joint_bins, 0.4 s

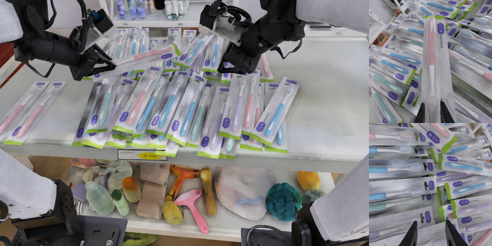R joints 14 85 70 -39 -24 -53, 355 -71 97, 43 52 -74, 90 -34 28, 34. L joints 14 79 61 -37 41 66, 354 207 95, 58 -52 -63, -80 -52 -30, 17. Camera -146 -46 417, 69 11 -72, 10 -99 -5

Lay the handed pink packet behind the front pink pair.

121 133 129 133 150 173 95 147 144 142 138 117 92 33
